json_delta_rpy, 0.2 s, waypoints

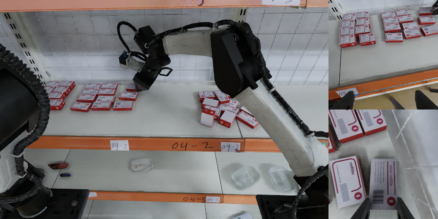R 447 126 32, 27 45 -85, 93 -34 12, 35. L 166 412 139, 75 -15 -64, -18 -98 2, 80. Camera -178 -6 473, 74 5 -67, 4 -100 -3

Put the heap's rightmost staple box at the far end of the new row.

{"right": {"position": {"x": 4.4, "y": 8.5, "z": 5.7}, "rotation": {"roll": 0.8, "pitch": -1.8, "yaw": 0.5}, "grip": 0.23}, "left": {"position": {"x": -1.2, "y": 2.5, "z": -1.9}, "rotation": {"roll": 0.7, "pitch": 0.9, "yaw": 0.5}, "grip": 0.86}}
